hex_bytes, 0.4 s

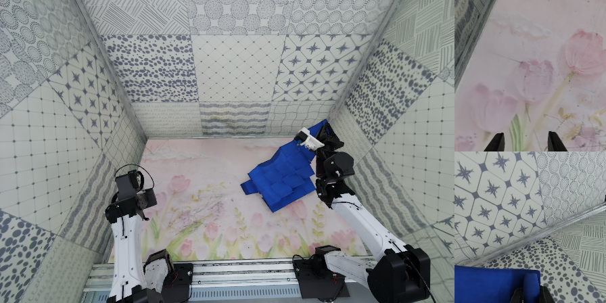R 369 468 505, 20 -30 93, 21 -92 -34, 11. L -329 703 331, -22 82 52, 92 0 38, 35. Camera 890, 1 77 64, 100 -1 0

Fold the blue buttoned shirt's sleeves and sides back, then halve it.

80F80B7F9800800800FFF80080080080080080099E
